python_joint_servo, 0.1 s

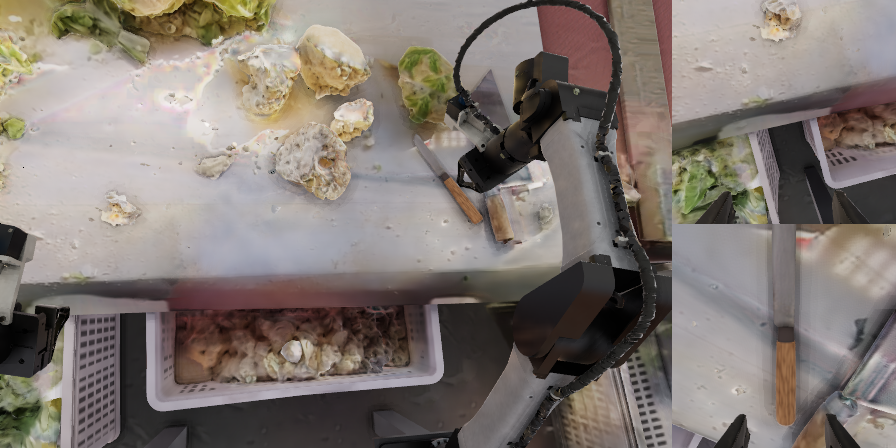R joints -11 132 118 -74 -3 -43, 449 -307 84, 3 4 -100, 53 -85 -2, 45. L joints 25 70 62 -65 14 34, 243 301 182, 36 -10 -93, -20 -98 2, 57. Camera 201 39 771, 23 -16 -96, -5 -99 15
right.servo_j([-0.191, 2.306, 2.052, -1.293, -0.047, -0.742])
right.gripper.move(0.045)
left.servo_j([0.443, 1.219, 1.090, -1.142, 0.248, 0.602])
left.gripper.move(0.057)

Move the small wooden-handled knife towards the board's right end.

right.servo_j([-0.191, 2.306, 2.052, -1.291, -0.047, -0.742])
left.servo_j([0.471, 1.231, 1.134, -1.139, 0.251, 0.606])
